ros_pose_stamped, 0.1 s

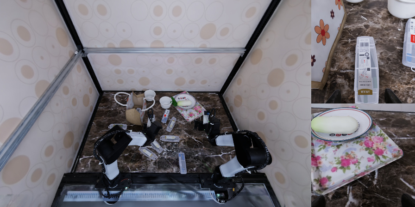R 386 -283 70, 87 5 -50, 6 -100 1, 95. L 354 92 57, 82 -1 -58, -3 -100 -2, 52. Camera -132 73 892, 64 -1 -77, -1 -100 1
right_pose: {position: {x: 0.3857, y: -0.2833, z: 0.0702}, orientation: {x: -0.864, y: -0.028, z: -0.502, w: 0.011}}
right_gripper: {position: 0.0946}
left_pose: {position: {x: 0.3537, y: 0.0919, z: 0.0569}, orientation: {x: -0.888, y: 0.016, z: -0.460, w: 0.002}}
left_gripper: {position: 0.0524}

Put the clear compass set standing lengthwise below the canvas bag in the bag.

right_pose: {position: {x: 0.3858, y: -0.2833, z: 0.0703}, orientation: {x: -0.864, y: -0.028, z: -0.502, w: 0.011}}
left_pose: {position: {x: 0.3589, y: 0.0896, z: 0.0407}, orientation: {x: -0.886, y: 0.016, z: -0.463, w: 0.002}}
left_gripper: {position: 0.0567}
